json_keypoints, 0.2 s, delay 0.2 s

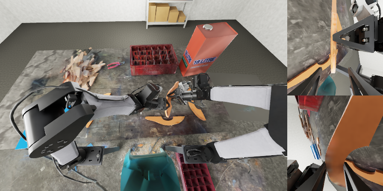R 319 -180 145, 27 66 -70, -26 -65 -72, 39. L 256 -126 160, 14 -76 -63, -27 -64 72, 64. Camera 50 9 683, 46 -2 -89, -1 -100 2
{"right": {"points": [286.6, -260.0, 228.7, 326.6, -161.3, 166.0, 311.1, -199.7, 123.7]}, "left": {"points": [239.4, -34.2, 235.8, 244.4, -152.7, 190.1, 267.1, -99.0, 130.1]}}

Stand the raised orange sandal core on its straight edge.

{"right": {"points": [286.5, -260.0, 228.8, 321.3, -174.0, 152.0, 316.1, -187.0, 137.7]}, "left": {"points": [243.7, -60.7, 211.9, 249.8, -175.5, 162.0, 269.4, -129.1, 110.1]}}
